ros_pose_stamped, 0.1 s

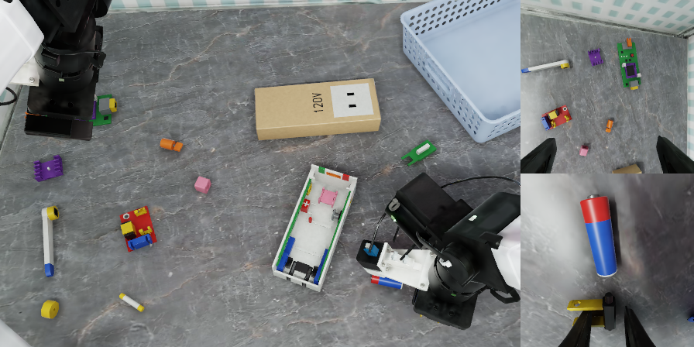R 179 -167 18, 3 -3 -100, 94 -33 4, 31. L 355 309 241, 23 43 -87, 97 1 26, 92. Camera -1 5 713, 47 11 -88, 6 -99 -9
right_pose: {position: {x: 0.1791, y: -0.1670, z: 0.0183}, orientation: {x: 0.816, y: 0.578, z: 0.002, w: 0.022}}
right_gripper: {position: 0.0307}
left_pose: {position: {x: 0.3549, y: 0.3087, z: 0.2410}, orientation: {x: -0.659, y: -0.708, z: -0.244, w: 0.066}}
left_gripper: {position: 0.0924}

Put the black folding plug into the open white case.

right_pose: {position: {x: 0.1813, y: -0.1662, z: 0.0162}, orientation: {x: 0.816, y: 0.577, z: 0.006, w: 0.016}}
right_gripper: {position: 0.0302}
left_pose: {position: {x: 0.3548, y: 0.3090, z: 0.2411}, orientation: {x: -0.659, y: -0.708, z: -0.245, w: 0.066}}
